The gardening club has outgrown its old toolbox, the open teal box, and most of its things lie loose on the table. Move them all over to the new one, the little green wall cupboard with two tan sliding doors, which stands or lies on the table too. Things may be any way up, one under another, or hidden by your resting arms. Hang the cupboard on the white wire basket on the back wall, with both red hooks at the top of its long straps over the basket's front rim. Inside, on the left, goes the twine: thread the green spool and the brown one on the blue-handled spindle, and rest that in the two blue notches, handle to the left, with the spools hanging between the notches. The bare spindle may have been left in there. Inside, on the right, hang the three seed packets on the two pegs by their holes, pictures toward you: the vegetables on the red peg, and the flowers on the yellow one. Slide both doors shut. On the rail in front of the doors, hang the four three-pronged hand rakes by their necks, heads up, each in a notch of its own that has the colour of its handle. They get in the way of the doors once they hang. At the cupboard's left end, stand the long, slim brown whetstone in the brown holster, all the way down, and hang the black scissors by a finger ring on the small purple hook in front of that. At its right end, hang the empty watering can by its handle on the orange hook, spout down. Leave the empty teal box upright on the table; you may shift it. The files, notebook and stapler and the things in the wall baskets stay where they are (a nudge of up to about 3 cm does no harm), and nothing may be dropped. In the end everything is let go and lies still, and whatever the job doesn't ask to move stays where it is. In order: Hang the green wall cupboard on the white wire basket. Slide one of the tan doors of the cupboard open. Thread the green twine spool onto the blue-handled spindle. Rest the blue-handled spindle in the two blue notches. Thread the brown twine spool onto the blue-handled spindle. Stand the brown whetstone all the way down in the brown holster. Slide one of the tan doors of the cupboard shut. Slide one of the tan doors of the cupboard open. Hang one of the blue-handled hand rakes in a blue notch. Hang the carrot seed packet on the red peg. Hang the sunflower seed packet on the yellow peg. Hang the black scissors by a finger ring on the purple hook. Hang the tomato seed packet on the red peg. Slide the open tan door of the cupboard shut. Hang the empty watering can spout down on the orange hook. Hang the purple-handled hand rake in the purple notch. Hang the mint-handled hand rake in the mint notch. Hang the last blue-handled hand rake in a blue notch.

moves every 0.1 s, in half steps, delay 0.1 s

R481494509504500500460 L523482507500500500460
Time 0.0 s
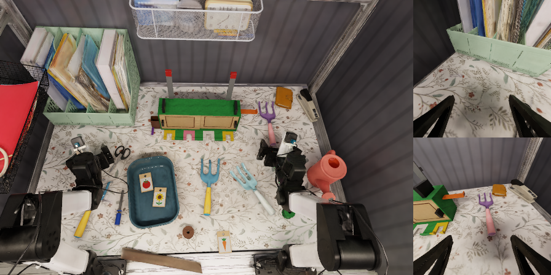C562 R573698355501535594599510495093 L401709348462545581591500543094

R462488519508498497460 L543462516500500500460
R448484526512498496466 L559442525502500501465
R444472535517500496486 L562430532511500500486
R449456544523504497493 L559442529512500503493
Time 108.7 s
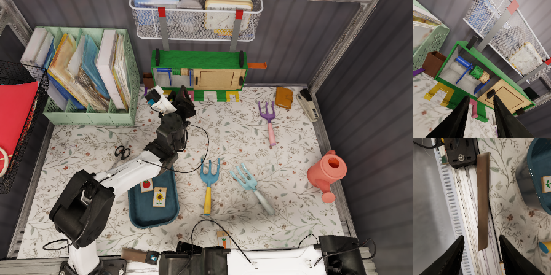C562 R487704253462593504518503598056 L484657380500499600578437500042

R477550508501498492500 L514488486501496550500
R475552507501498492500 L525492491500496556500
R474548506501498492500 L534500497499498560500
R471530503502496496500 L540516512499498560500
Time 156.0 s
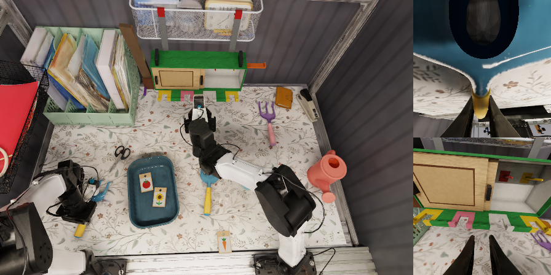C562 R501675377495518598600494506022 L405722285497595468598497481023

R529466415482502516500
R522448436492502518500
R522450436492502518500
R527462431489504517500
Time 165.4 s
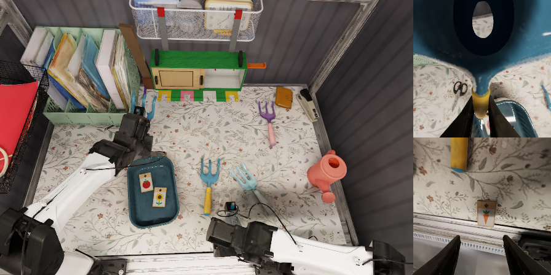C562 R525708267485599505598515509068 L452687351499579562599509490023

R501524503499502493500 L584442604582496475490
R501548507495502485500 L579466591582496475490
R501558507495502481500 L565456579575494475490
R502556505496500483500 L560442586574494472490
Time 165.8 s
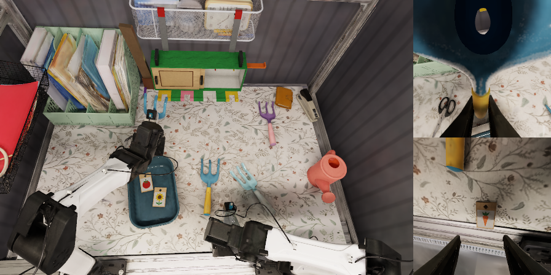C562 R525711268489599504599511508068 L461696358499566575599511492023

R498542504498500488500 L556422590575496471490
R498534504499498491500 L553420587572496472490
R501528503499498493500 L547418569563498474490
R501524503499498493500 L539406568554500475490
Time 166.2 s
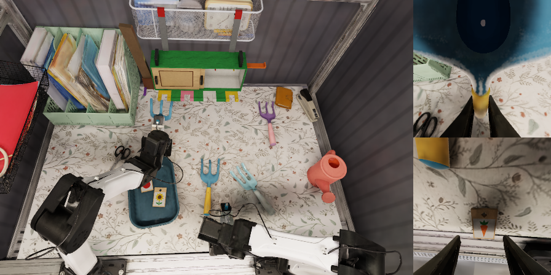C562 R524717268496600501600504508068 L465704364498553584599510496023

R504522502499500493500 L532394570549502477490
R506522500499500493500 L525394569543502479490
R506518500500500494500 L528394568541502480490
R506516500 L524394566539502479490
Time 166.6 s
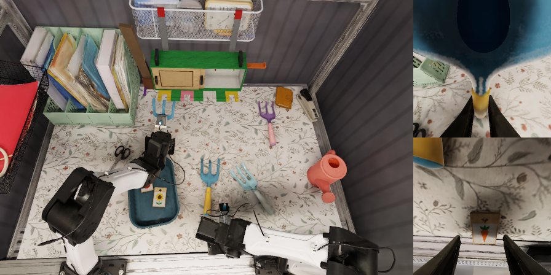C562 R524720268498600501600502508068 L467705368499548588600509496023

R506516500499500493500 L523396564537502479490
R508518501499500493500 L524400562534502480490
R508516501499500493500 L525402560534504480490
R506512500 L525404554534504482490
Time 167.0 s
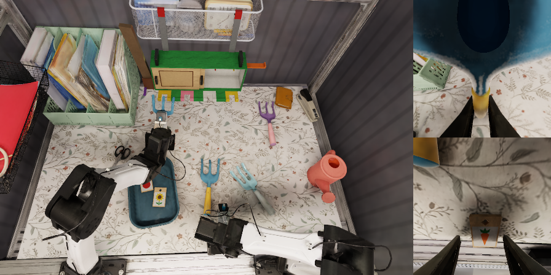C562 R524721268499600500600501508068 L467703372498546589600508498023

R506510500 L524408547532506481490
R507508499 L525408543532506481490
R509508499 L528406542532506481490
R509508499 L528406542532506481490
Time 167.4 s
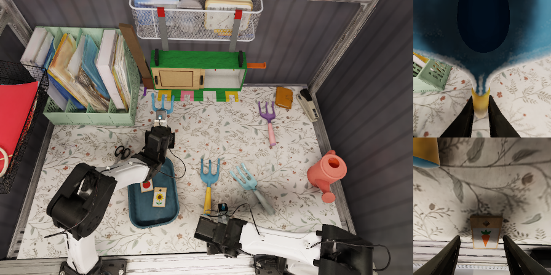C562 R524722268499600500600501508068 L466704373498546589600508498023

R509508499 L528406542532506481490
R506506500 L524414536531504483490
R504502500 L517432527525504487490
L510450517519502491490
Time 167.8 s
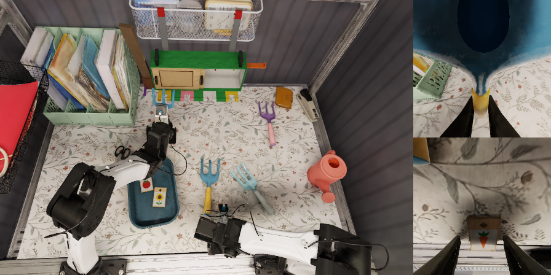C562 R525723268501600500600499508068 L469697377502540592600504497023

L506462511514500493490
L503470508511500494490
L500480504508500497490
L500486500
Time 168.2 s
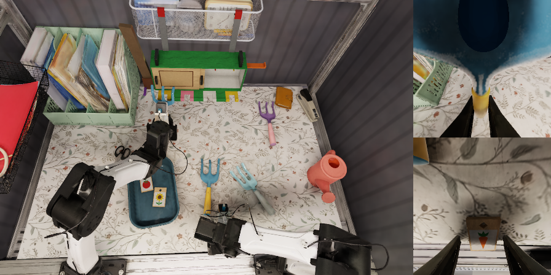C562 R525723268501600500600499508068 L470693378504534594600501496023

L498492499
L499496497
hold
hold
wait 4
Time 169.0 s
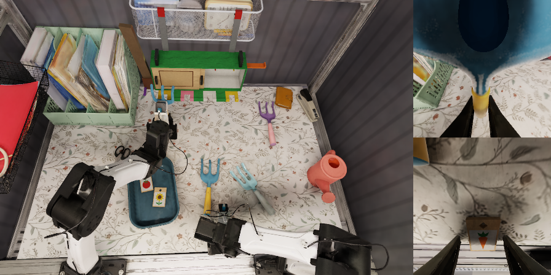C562 R525723268501600500600499508068 L470692379504533594600500496023

hold
L499504497
L499508497
L499508497
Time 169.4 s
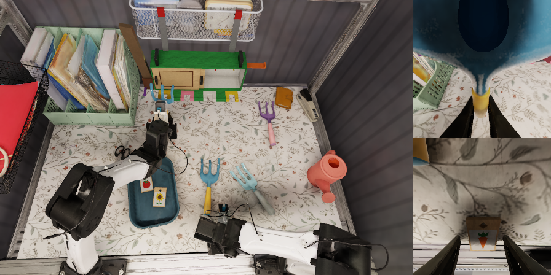C562 R525723268501600500600499508068 L470691379504532595600500496023

L499508497
L498504506500498500490
L496500514
L496500520
L496500524501496498490
L500502526
L501512524
L502522522497498501490
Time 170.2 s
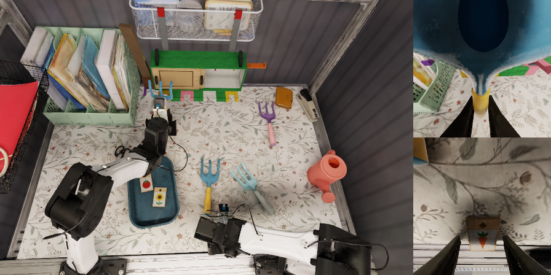C562 R525723268501600500600499508068 L470688381503530595600499497023

L500530522
L501534524495498502490
L500532526497496501490
L501530529
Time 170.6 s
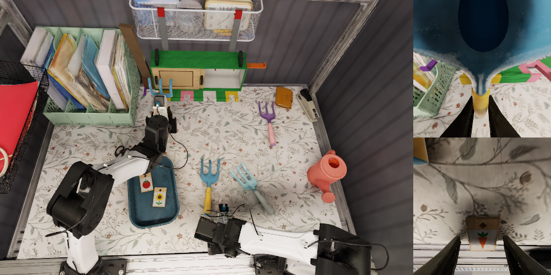C562 R525723268501600500600499508068 L470687383503529596600498497023

L500530530
L500528532
L498528532498496499490
L500532526
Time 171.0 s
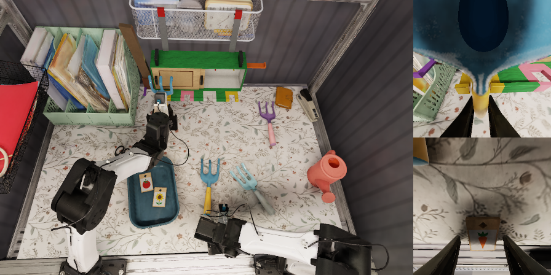C562 R525723268501600500600499508068 L470687386502528596600498498023

L501540518
L501542513495498502490
L500544511493498501490
L500544511493498501490
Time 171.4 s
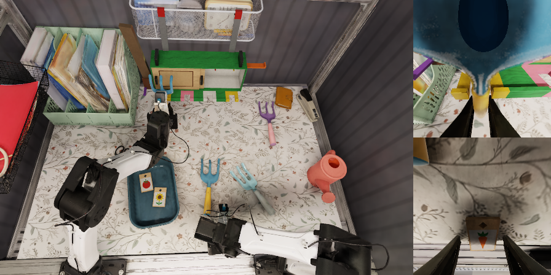C562 R525723268501600500600499508068 L470689388502528596600498499023

L500540511495498502490
L500538511
L500534511
L500530511
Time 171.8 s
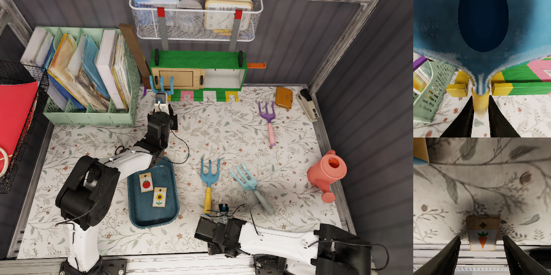C562 R525723268501600500600499508068 L470690388501529596600499499023

L500528511
L500530511
L499526508
L498512506
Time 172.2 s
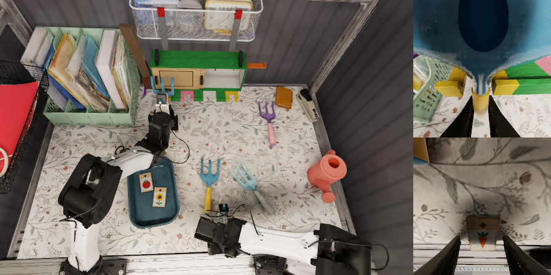C562 R525723268501600500600499508068 L470693388501530595600500499023

hold
hold
hold
hold
R500500500500500500460 L503500499500502500524
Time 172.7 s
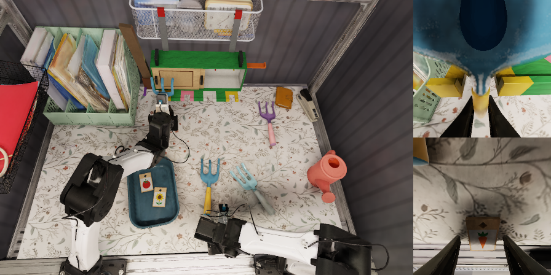C562 R525723268501600500600499508068 L469694389500531595600500500023

R500500500500500500460 L503500499500502500524
R500500500500500500460 L503500497500502500521
R500500500500500500460 L503502497
R500500500500500500460 L506502485
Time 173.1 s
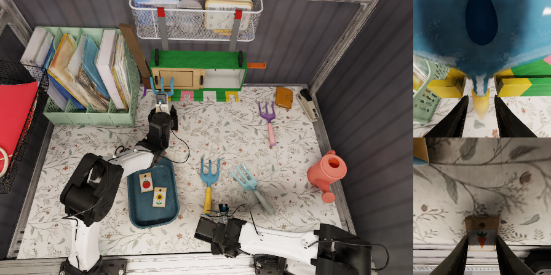C562 R525723268501600500600499508043 L469694389500530595600500500046

R500500500500500500460 L507504473
L505506457
L501506446
L503492445
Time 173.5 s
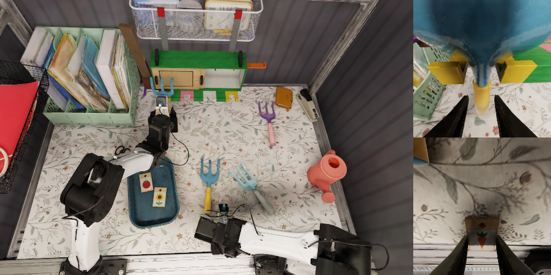C562 R525723268501600500600499508043 L469697387500532595600501500046

L503468462
L500460470507498494500
L497466471506498496500
L497476466
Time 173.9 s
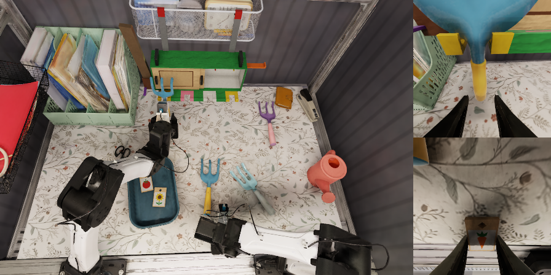C562 R525723268501600500600499508043 L470697382500532595600500499046

L499482465
L500480468
L498478469
L499476471
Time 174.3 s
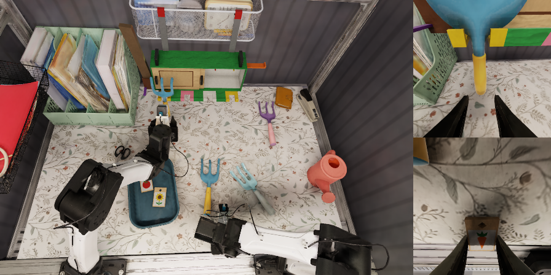C562 R525723268501600500600499508043 L470697379500532595600501500046

L499478476
L499478482
L498480484
L496482483
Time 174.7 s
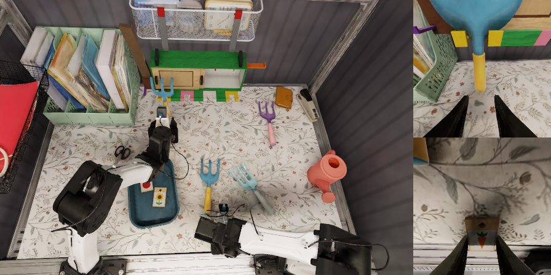C562 R525723268501600500600499508043 L470697377500531595600500500046

L498482484
L498482484
L498482488
L499490493
hold
